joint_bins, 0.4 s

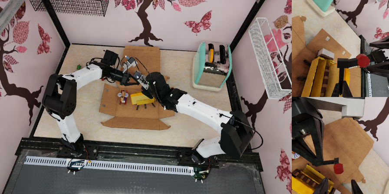R joints 49 80 58 -11 20 -25, 312 -24 211, 76 38 -52, 64 -56 52, 32. L joints -19 105 73 -27 63 10, 330 25 168, -9 -92 -38, -72 -20 66, 5. Camera -184 -35 915, 50 1 -87, 6 -100 2

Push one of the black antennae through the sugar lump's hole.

125 134 130 133 124 126 91 128 128 128 128 128 128 0
